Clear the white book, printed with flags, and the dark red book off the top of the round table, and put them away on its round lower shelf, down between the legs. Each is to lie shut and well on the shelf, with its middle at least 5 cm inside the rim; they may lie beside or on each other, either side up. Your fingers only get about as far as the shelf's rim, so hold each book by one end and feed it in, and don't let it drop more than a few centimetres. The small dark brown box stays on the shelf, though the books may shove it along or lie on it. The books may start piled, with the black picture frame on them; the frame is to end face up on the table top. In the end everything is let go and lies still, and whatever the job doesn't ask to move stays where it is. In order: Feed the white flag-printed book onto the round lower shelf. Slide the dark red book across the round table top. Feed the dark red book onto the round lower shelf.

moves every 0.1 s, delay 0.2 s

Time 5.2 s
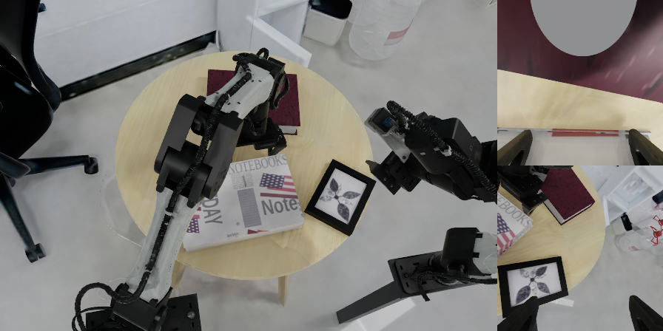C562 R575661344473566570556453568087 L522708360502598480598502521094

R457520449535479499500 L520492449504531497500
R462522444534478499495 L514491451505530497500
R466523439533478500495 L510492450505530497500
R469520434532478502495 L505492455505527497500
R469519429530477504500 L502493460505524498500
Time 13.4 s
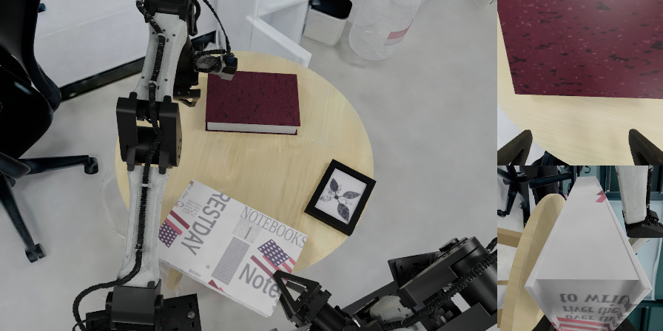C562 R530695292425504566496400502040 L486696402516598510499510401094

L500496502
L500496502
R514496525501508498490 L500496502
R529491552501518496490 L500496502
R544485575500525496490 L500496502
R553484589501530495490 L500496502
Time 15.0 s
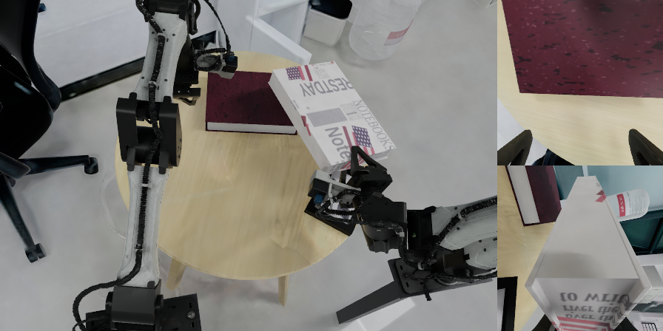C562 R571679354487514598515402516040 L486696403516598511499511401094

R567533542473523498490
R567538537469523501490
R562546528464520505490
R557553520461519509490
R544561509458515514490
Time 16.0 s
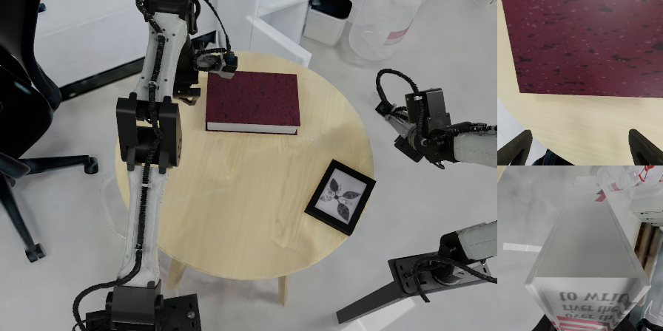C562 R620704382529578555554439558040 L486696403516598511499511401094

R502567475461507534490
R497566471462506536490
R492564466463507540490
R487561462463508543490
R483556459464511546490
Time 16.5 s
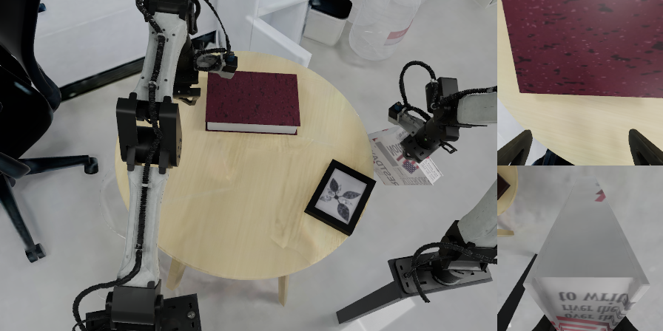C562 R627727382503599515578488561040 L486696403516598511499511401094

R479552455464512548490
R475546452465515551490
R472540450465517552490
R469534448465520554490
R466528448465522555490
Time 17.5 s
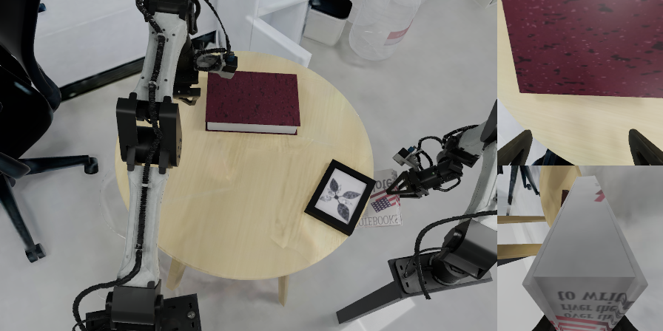C562 R631773374426565485564576513040 L486696403516598511499511401094

R475521470491505512490
R481507477494501507490
R484500481494501507490
R479492476489502511490
R476487473487502513490
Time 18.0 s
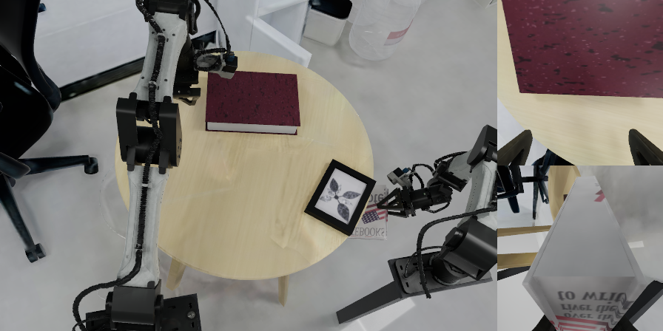C562 R628789368415553493553585500040 L486696403516598511499511401094

R476485472486503514490
R475484472486503515490
R476484472486503515490
R477484473486503514490
R480482476487502513490
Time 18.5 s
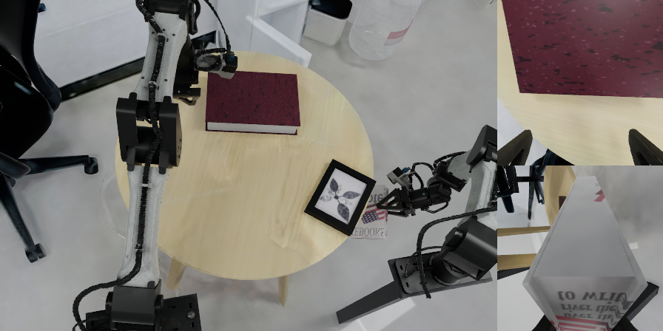C562 R628791369416554493554584502040 L486696403516598511499511401094

R486481483489501510490
R492482490492501508490
R495486493493500505490
R497489494494500504490
R498492495495500502490
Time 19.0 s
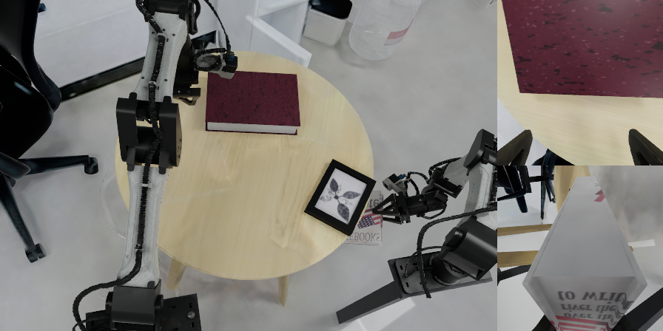C562 R623789364411546492546589495040 L486696403516598511499511401094

R499494497497500501490
R500497498
R502498501
R503499502
R503499502
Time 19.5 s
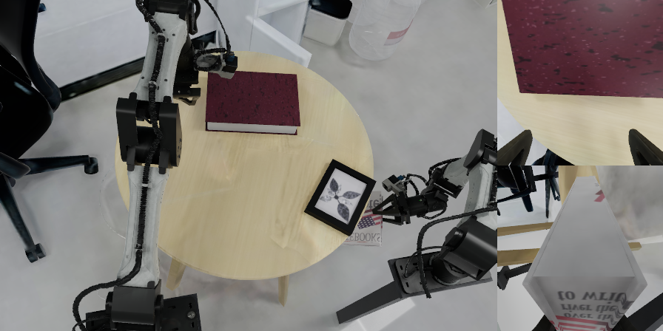C562 R622787362410543490543590491040 L486696403516598511499511401094

R503499502
R503499502
R503500503
R503500503
R503500503
R503499502
R492509510502501499490
R482519518504503499490
R471525520505504500490
R465530520506504500490
R460531512505505502490
R458531505503505503490
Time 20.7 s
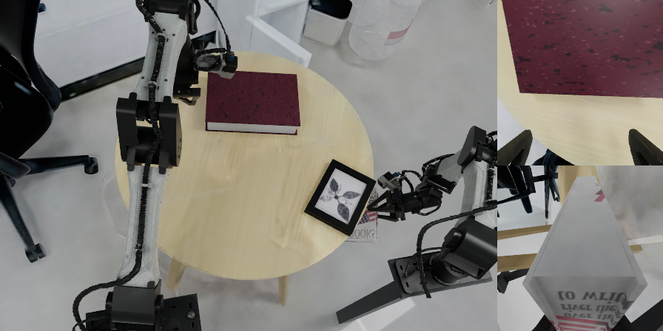C562 R619788365410543490544589491040 L486696403516598511499511401094

R455528506504505504490
R453525508505506505490
R452521511506505506490
R452520514508505507490
R452517515510504508490
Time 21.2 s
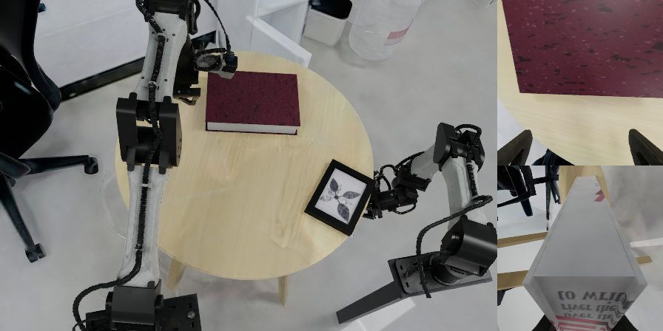C562 R602794369410542490543590491040 L486696403516598511499511401094

R452515515511504509490
R452512516512503510490
R452509517513502512490
R452506518517500513490 L500499507504500500500
R452502517519498515490 L501498513507500500500
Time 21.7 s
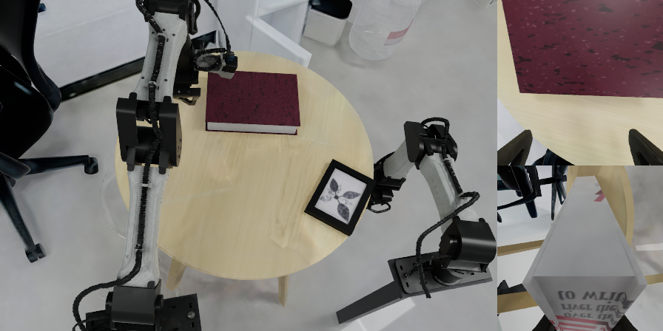C562 R584797372408538491538592493040 L486696403516598511499511401094

R456500514520497516490 L501508516508500499500
R459498512520496517490 L502514519510500499500
R470505507516497512490 L505517512507499499500
R479512504512498508490 L509515508506498499500
R491519503511499501490 L526505505504499496500
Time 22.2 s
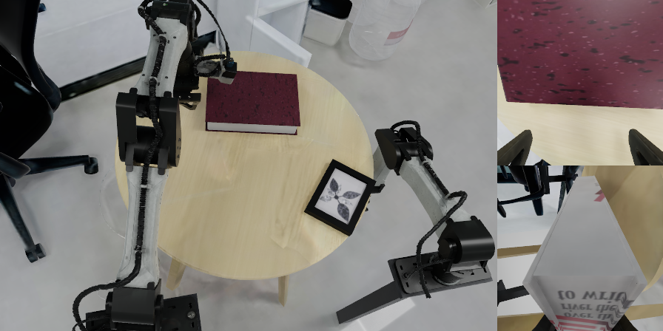C562 R569799374405531491531595500040 L486702403516598511499511401094

R499525501511499495490 L543495503503500493500
R502527500511499492514 L561489503504501489500
R504530500512500490509 L571489502503502485500
R506535499512500488532 L574490501503502483500
R506533497511499489522 L574490500502502483500
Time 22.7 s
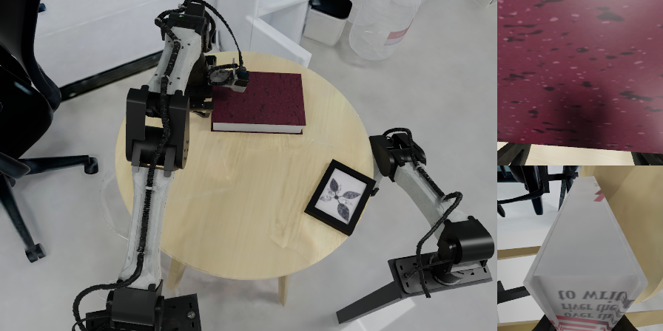C562 R566803375406532490533595500045 L496707402520597510499511401094

R511531502511500488534 L571493499502501483500
R516528507512501486523 L570494499501502483500
R528529507512500481512 L569499498500502484500
R537529506512499477500 L568500497500502484500
R541519505510499482500 L567506496499503485500
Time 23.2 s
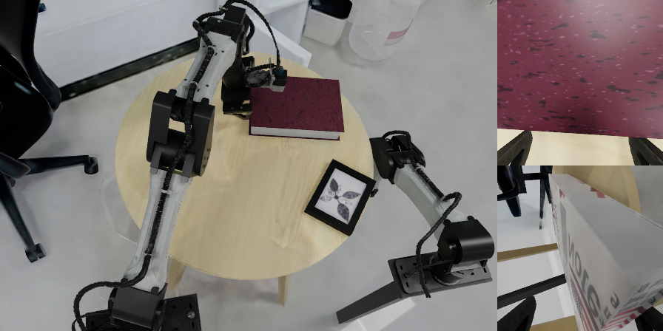C562 R570811373412547490547588500093 L521703400535593510497512401094

R538507507509499488500 L566510495497503485500
R541479519510501499500 L560512496497502487500
R547456526509504507500 L553513494497502488500
R547436533509504509500 L536511493496502491500
R541425535510502509500 L525509496497502493500
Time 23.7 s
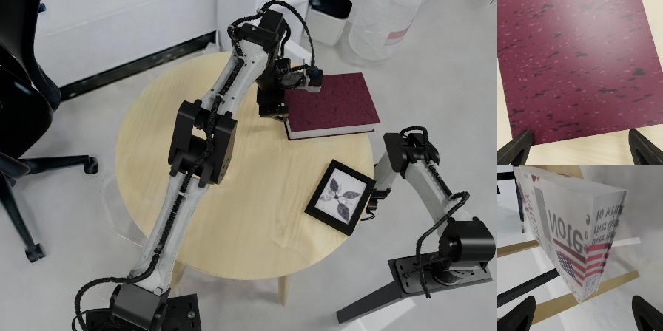C562 R582814369419558489559581496093 L541701398547588509495514401094

R532421530510499508495 L500504499497500497500
R528421525509498508495 L477500499495499502500
R528423519508499508495 L467482496494495503500
R530424515507500507500 L461461496495491504500
R531423513506501507500 L444451500495484505500
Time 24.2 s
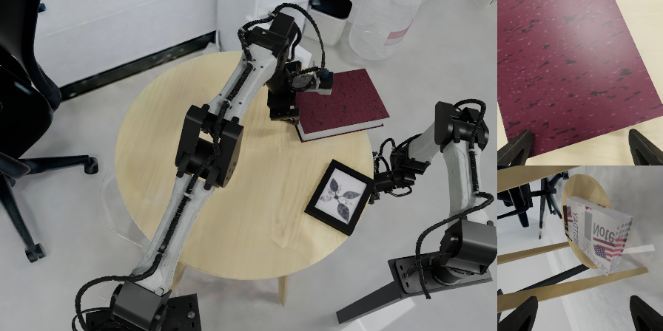C562 R601781381413549497549587493089 L547700396551586506493511401094

R530422514507501506500 L432439502497478507500
R528420513507502506495 L423431499498473507500
R527419512507502506495 L418431495498470507500
R526418513507502505500 L418441486497468507500
R525417514508503505500 L420450481497468507500
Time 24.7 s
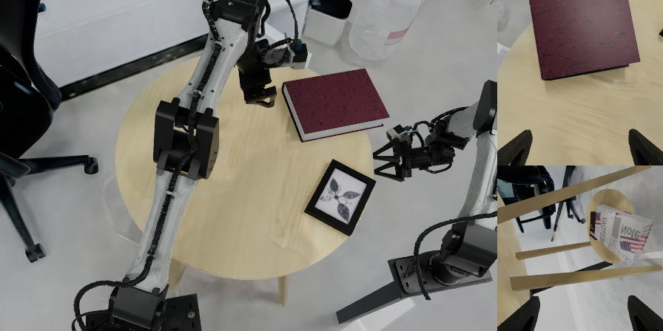C562 R612752387409542501542590493085 L529685396545589510511506401094

R516416515508501505500 L421459474497467506500
R507416516509500504500 L421459474499467506500
R491423516509498505494 L420460472502466505500
R480430514509496505494 L420460471504465505500
R476460509505496505495 L421464465505465505500
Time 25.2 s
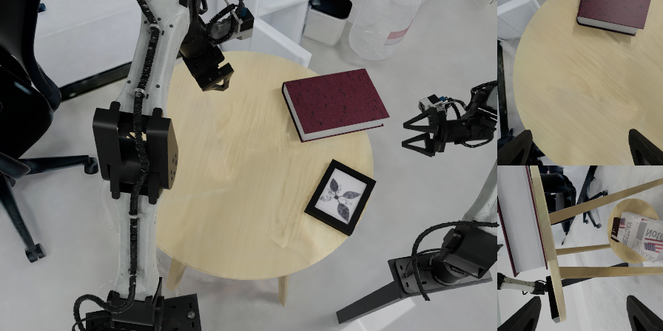C562 R620715391406534507534594495081 L495661387532592524551504414094

R477486504501496504500 L423466465506465505500
R487501503501498502500 L426470466507467506500
R496506504 L429474468508467506500
R499508505503499500500 L453485478505479504500
R499509504504499499500 L476492489504490502500
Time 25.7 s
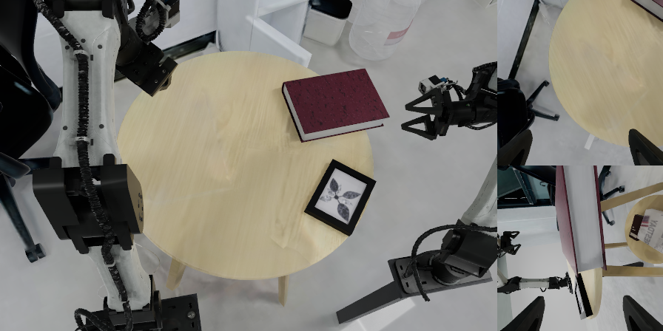C562 R613700392404528504528596495076 L466645370515591538582511443094

R499509505504499499500 L492498500502497501500
R499509505504499499500 L495503502
R500509505504499499500 L496503503
R500509504504499499500 L496503503
R500509504504499499500 L496503503
R500509504503500499500 L496503503
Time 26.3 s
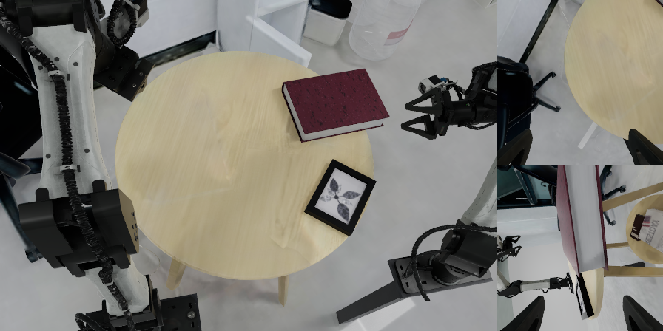C562 R613700392404528504527596495076 L458641365509590542588513454094

R501507504503500499500 L496503502
R501504503 L496502503
R501502502 L496500503
L497498504
L497498503
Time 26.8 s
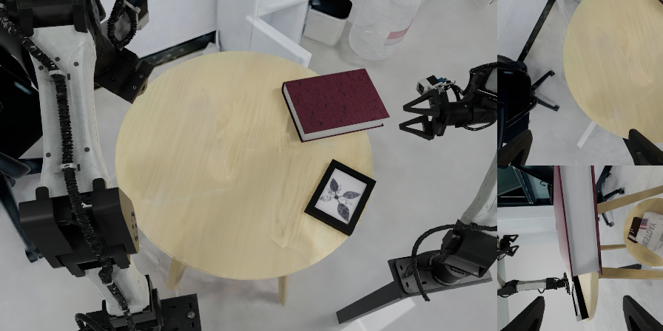C562 R613702393404528504528596498076 L458643365509591541588513454094

L498498502
L499499500
L499499500
hold
hold
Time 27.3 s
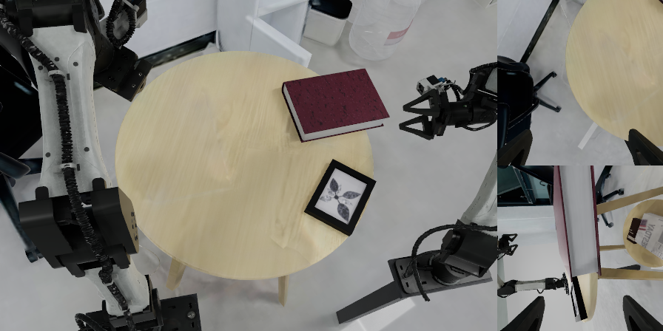C562 R613702393404528504528596498076 L458643366508590543588514455094

hold
R494502514500501501500
R487506529501502502500
R479508535501502503500
R473508532500502503500
R471504524499502502500
R471501519499502502500
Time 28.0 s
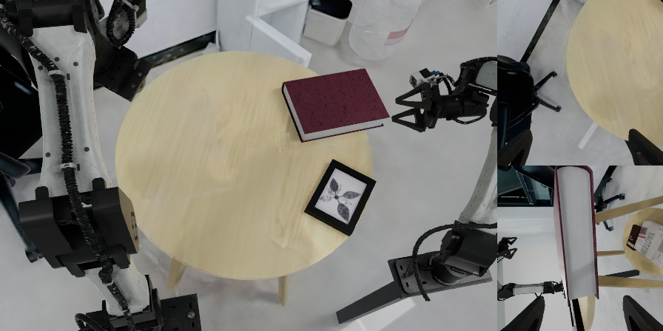C562 R609704401404527505527596501076 L457643366508590543588514455094

R473500513
R474499507501502501500
R480496500
R486488498502501500500
R494481501504501499460
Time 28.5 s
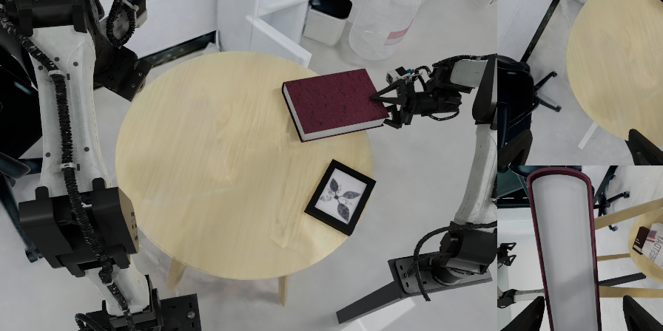C562 R596709404403525503525597497076 L457643366508590543588514455094

R498481499502500500460
R500485495501499499460
R501496488497497496462
R502494487497497496461
R503492486496498497461
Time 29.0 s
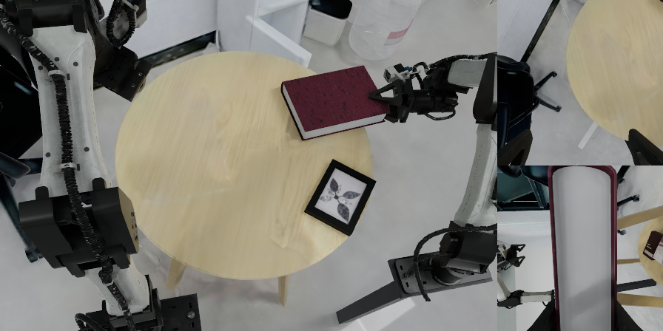C562 R594704405402519506519598499045 L457643366508590543588514455094

R506482485495499500490
R510471483495501502490
R511457484495503505490
R512446487496504507460
R509459489499502504460
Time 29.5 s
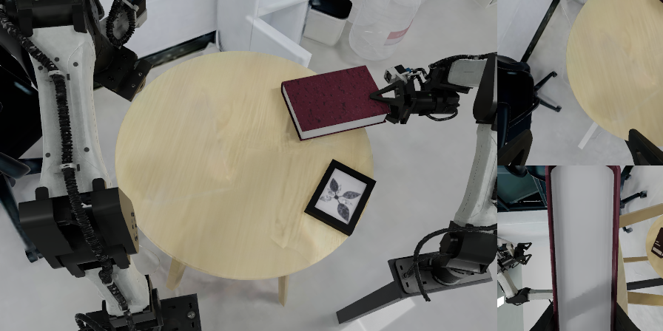C562 R593701403401516506515599496043 L458642366508590543588514455094

R503472493502500501460
R501477498504500500460
R502479499503500500490
R502479500503501500490
R502479500
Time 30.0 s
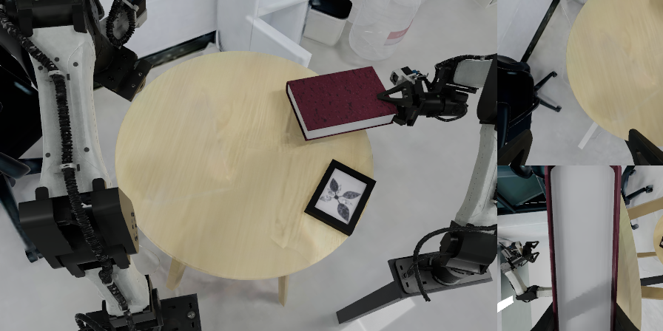C562 R595697400401513506512599492042 L458642366508590543588514455094

R503479500
R502479500
R502480500
R501484499
R501492498
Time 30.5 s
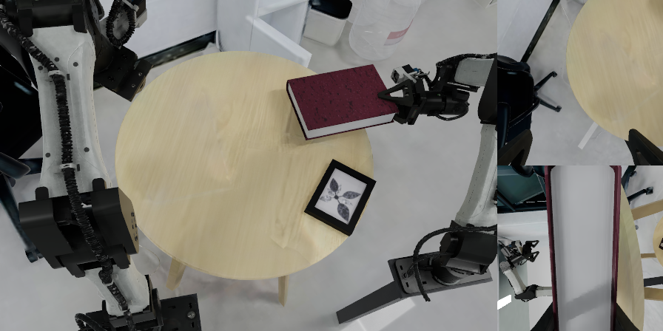C562 R595695400401513506513599495042 L457642366508590543588514455094

R500499498
R500503498
R500503499
R500503499
R500503500
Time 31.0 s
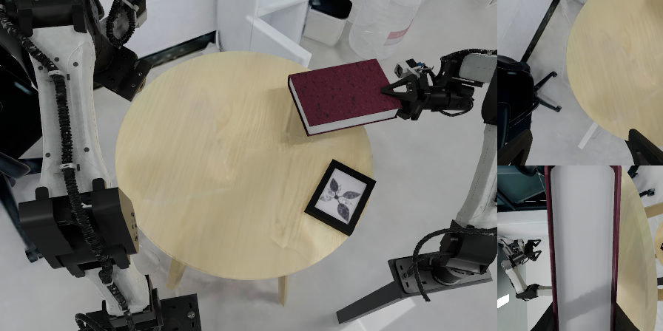C562 R595691400401513506513599496042 L457642366508590543588514455094

R500502500
hold
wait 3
R525493514501506496490
R550484527503512493490
R576480541506519492490
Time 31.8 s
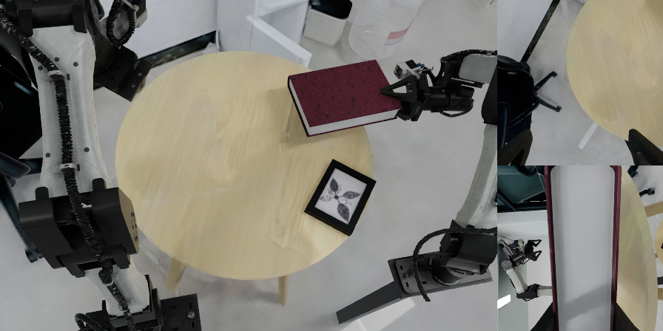C562 R595691399401513506513599495042 L457642366508590543588514455094

R589477550510522491490
R589484550512521491490
R584495547513519490490
R574525543514514488490
R567555539513510486490
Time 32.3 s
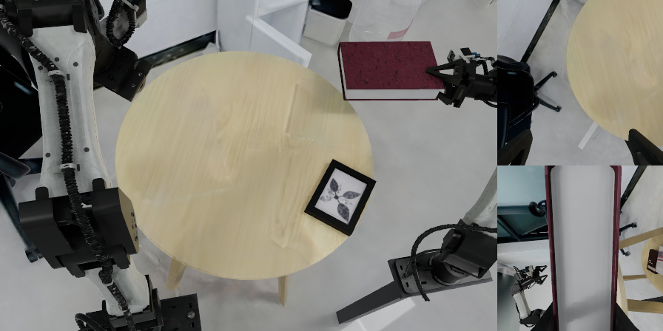C562 R627684414408517534516598494042 L457642366507590543588514455094

R533590527510501485490
R504608515508494483490
R473604501506488485490
R455597493506485487490
R443588485505483490490
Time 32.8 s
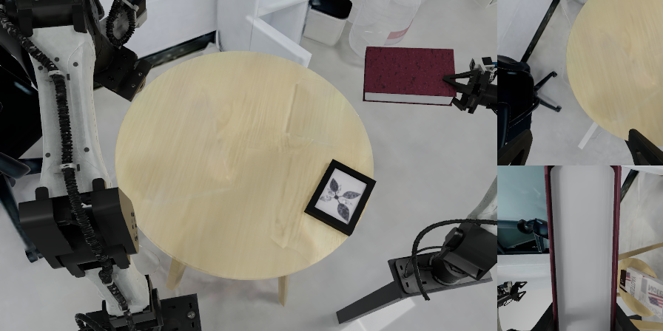C562 R645702422414523545525597499042 L457642366507590543588514455094

R440584481505482491490
R440582476504483493490
R440580473504483494490
R439578469503483495490
R439577468503483495490
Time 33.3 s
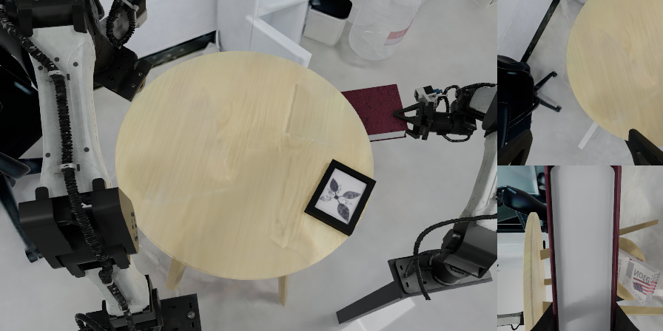C562 R623732414408530526531595500042 L457642366507590543588514455094

R439574466503484495490
R439573465502485496490
R439570467503486497490
R440569470504486498490
R440564470504487501490
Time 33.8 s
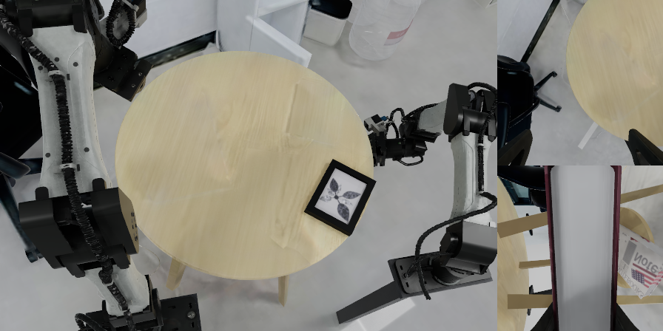C562 R598757399405532504532595502042 L457642366507590543588514455094

R440560471504489504490
R447553479504492505490
R454546486505495507490
R464538498506498507490
R471531504507500508490
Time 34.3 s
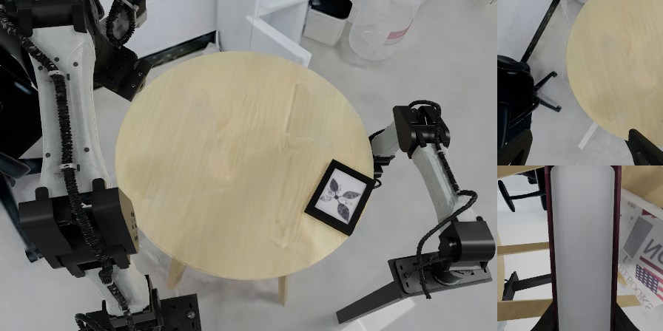C562 R573783382406531484531595503042 L457642366507590543588514455094

R480527503505500505490
R485525498504499502490
R498527495504499496490
R508530494504499491490
R512530496505499490514
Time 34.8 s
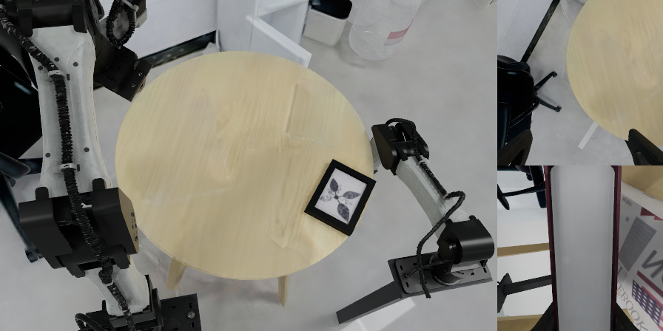C562 R565794380406529482529596502042 L458642366507590543588514455094

R513529497505499490511
R514530496505499489535
R516533493505499488524
R520533493505498485530
R523532495506497483518
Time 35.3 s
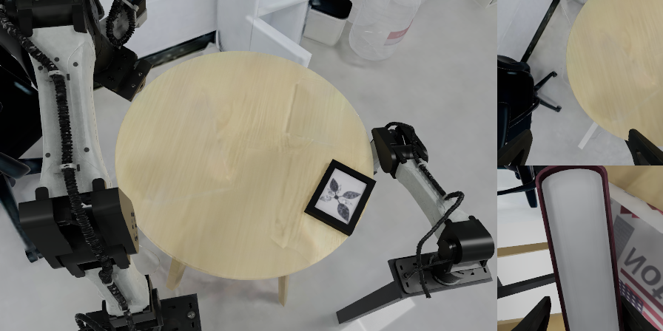C562 R567799379408536482536593503069 L457642366507590543588514455094

R535531496506496479509
R544530497506495475500
R548521499506494476500
R548511502506493478500
R552494505506492480500
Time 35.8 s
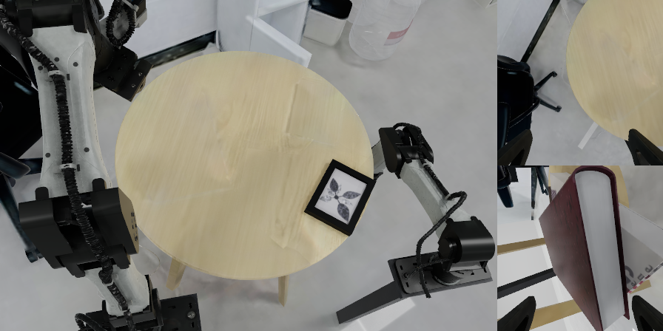C562 R576807377416552481552585503093 L457642366507590543588514455094

R558482511507491481500
R538474523509495491500
R515473533510500501500
R501485524508499503500
R496494510505498502500
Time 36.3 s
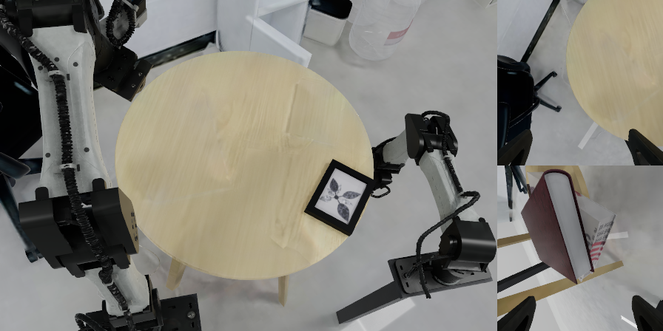C562 R593801380425563482563577505093 L457642366507590543588514455094

R498499505504497500500
R499501506505497499500
R499502506505497498500
R500502506505497498500
R500502506505497498500
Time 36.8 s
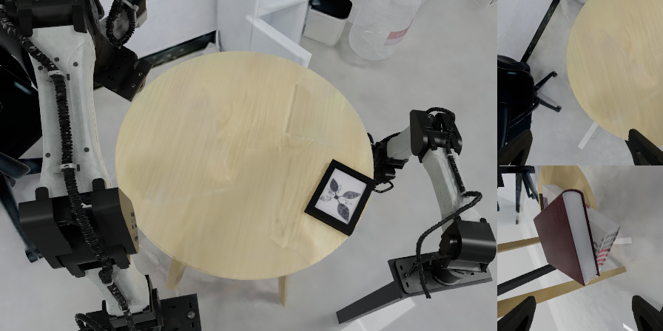C562 R593798383422560485560580505093 L457642366507590543588514455094

R500502506504498498500
R500502506504498498500
R501502506503499498500
R502502506503499498500
R503502507503500498500
